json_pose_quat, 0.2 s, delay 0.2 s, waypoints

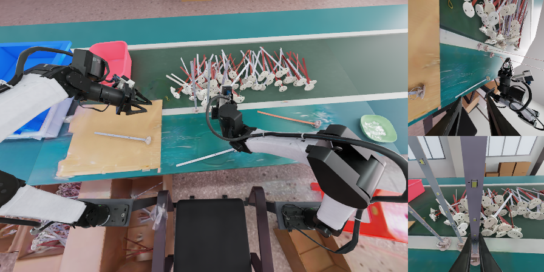R 467 -60 125, 96 14 -23, 14 -99 -4, 10. L 391 232 176, 16 -69 -71, 28 -65 70, 38. Camera 95 1 610, 37 1 -93, 1 -100 -1
{"right": {"position": [0.467, -0.060, 0.125], "rotation": [0.056, -0.782, -0.042, -0.619], "gripper": 0.010}, "left": {"position": [0.391, 0.232, 0.176], "rotation": [0.383, 0.909, 0.161, 0.019], "gripper": 0.038}}

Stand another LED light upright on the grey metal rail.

{"right": {"position": [0.498, -0.071, 0.102], "rotation": [0.036, -0.780, -0.032, -0.624], "gripper": 0.000}, "left": {"position": [0.379, 0.282, 0.136], "rotation": [0.298, 0.895, 0.329, -0.034], "gripper": 0.039}}
